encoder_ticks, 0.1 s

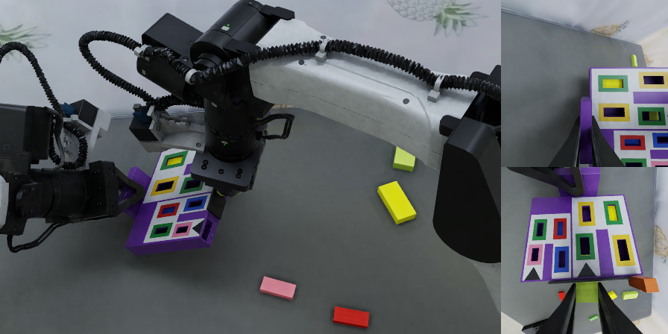R joints 51 123 115 -76 4 -20, 282 25 133, 11 3 -99, 94 -33 10, 28. L joints -10 91 36 2 35 -14, 320 154 57, 39 -65 -66, -28 -76 58, 12. Camera -183 35 808, 58 -4 -81, -7 -100 0
2634,3451,3357,1178,2092,1824,28,1929,3083,2459,2073,2442,1885,12

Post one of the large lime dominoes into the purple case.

2624,3449,3348,1181,2066,1805,0,1929,3083,2459,2073,2442,1885,0
